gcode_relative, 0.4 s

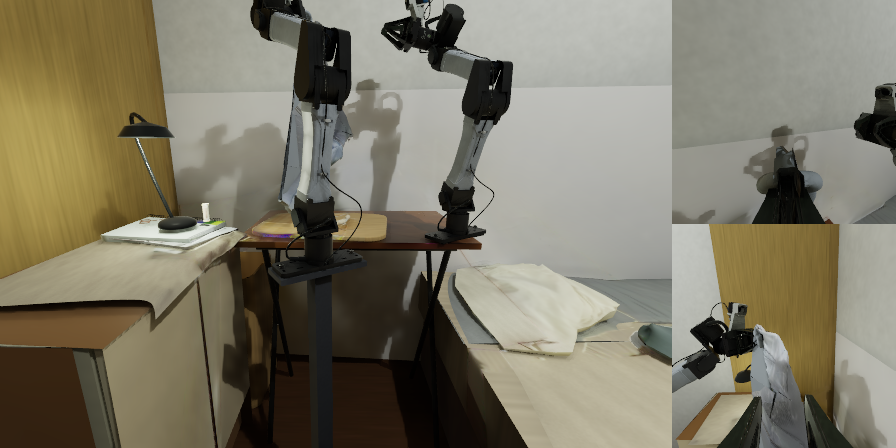R 252 -142 606, 47 86 21, 88 -47 -5, 34. L 317 99 607, 46 -85 24, -89 -46 8, 10. Camera -584 529 262, 84 -49 -24, -51 -86 0

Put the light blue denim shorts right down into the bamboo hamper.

T1 G91 G1 X-0.4 Y-0.3 Z-0.2 A-0.2 B-0.2 C0.0 S35.2
T2 G91 G1 X39.5 Y33.6 Z1.1 A0.0 B-0.4 C16.4 S0.0
